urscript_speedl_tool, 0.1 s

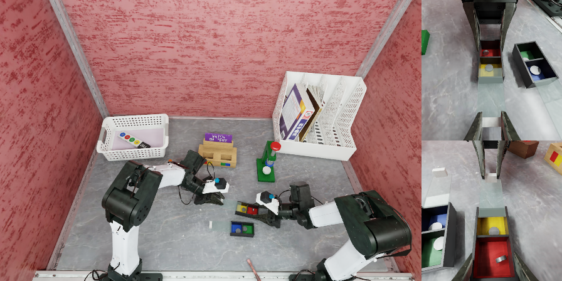R 191 862 374, -84 50 22, 25 0 97, 44. L 57 837 405, 80 56 -21, -25 0 -97, 21. Camera 884, 2 77 64, 100 -2 0

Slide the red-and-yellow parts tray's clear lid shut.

speedl(in_tool([0.000, 0.000, 0.000, 0.00, 0.00, 0.00]), a=5) # right
rq_move(255) # right
speedl(in_tool([0.013, 0.000, 0.018, 0.00, 0.00, 0.00]), a=5) # left
rq_move(255) # left
